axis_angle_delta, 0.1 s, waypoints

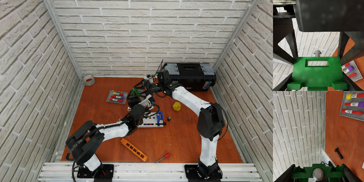R 405 71 241, 7 94 -35, -2 -35 -94, 76. L 378 90 235, 99 11 -5, -1 -33 -94, 76. Camera -118 80 895, 62 0 -78, 0 -100 1

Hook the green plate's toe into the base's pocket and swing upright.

right position: -0.1 0.0 0.1; rotation: 0.54 -0.58 0.60 0.6; gripper: 3.5
left position: 0.0 0.0 -0.3; rotation: 0.64 0.64 -0.43 0.7; gripper: 9.3
